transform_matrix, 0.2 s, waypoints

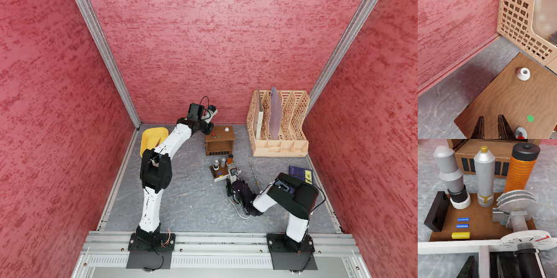R 302 -59 21, 82 29 -49, 34 -94 1, 24. L 539 49 201, 58 -49 -65, -65 -76 0, 17. Camera -119 63 891, 63 -1 -77, 0 -100 1
right matrix: 0.453 0.339 0.824 0.302 0.174 -0.941 0.292 -0.059 0.874 0.011 -0.485 0.021; gripper: 0.024
left matrix: 0.491 -0.651 0.579 0.539 -0.424 -0.759 -0.494 0.049 0.761 -0.003 -0.649 0.201; gripper: 0.017

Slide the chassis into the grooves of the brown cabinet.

right matrix: 0.454 0.348 0.820 0.307 0.180 -0.937 0.298 -0.057 0.873 0.013 -0.488 0.016; gripper: 0.020
left gripper: 0.016
